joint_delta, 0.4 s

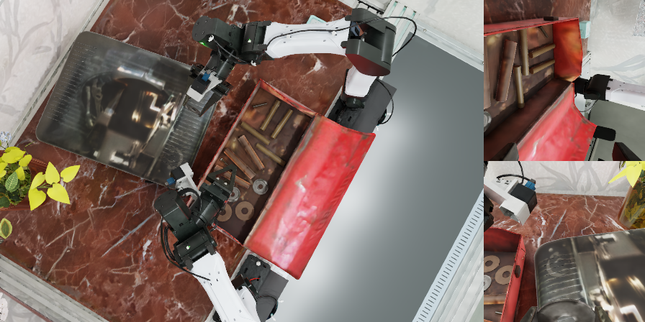R joints 20 94 64 -13 -57 -43, 329 -36 207, 9 92 -37, 99 -6 9, 42. L joints -26 67 40 -25 56 -45, 177 64 177, -6 -90 -44, 1 -44 90, 70. Camera 102 123 1292, 6 -10 -99, -86 -51 0

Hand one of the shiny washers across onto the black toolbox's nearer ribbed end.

R594564623360680502488 L448476534338356543501
